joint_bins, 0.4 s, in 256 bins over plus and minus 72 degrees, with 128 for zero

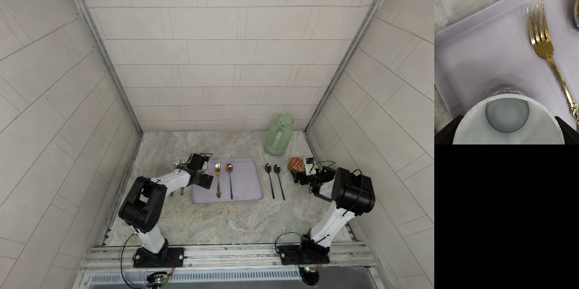R joints -28 109 37 37 -32 -19, 406 -419 21, 85 14 -51, -16 99 0, 89. L joints -25 98 55 -18 0 0, 352 136 44, 42 -21 -88, -43 -90 1, 91. Camera -124 73 891, 65 -2 -76, -2 -100 1

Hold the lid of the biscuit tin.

125 100 130 96 124 124 233 128 113 139 102 128 127 254
